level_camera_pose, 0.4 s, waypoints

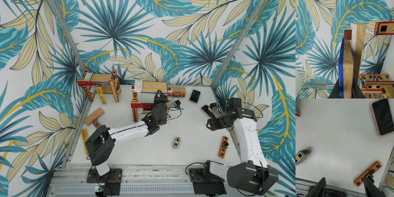R 407 698 357, -8 95 29, 97 1 25, 64. L 76 562 492, 0 -4 100, -3 100 4, 16. Camera 896, 1 78 62, 100 -2 0
R602675339492595529597501525064 L519641373500496600497600504016

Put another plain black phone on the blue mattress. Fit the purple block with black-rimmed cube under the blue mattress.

R603675337494595530598500518065 L518650377497495600502600505000
